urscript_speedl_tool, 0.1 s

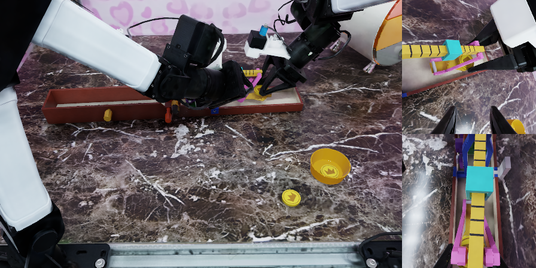R 134 480 617, -64 76 -5, -6 2 100, 33. L 72 433 544, 63 56 53, 75 -60 -27, 37. Camera 540, -2 72 70, 100 2 0

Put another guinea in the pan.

speedl(in_tool([0.013, 0.002, 0.018, 0.00, 0.00, 0.00]), a=5) # right
rq_move(181) # right
speedl(in_tool([0.000, 0.000, 0.000, 0.00, 0.00, 0.00]), a=5) # left
rq_move(153) # left
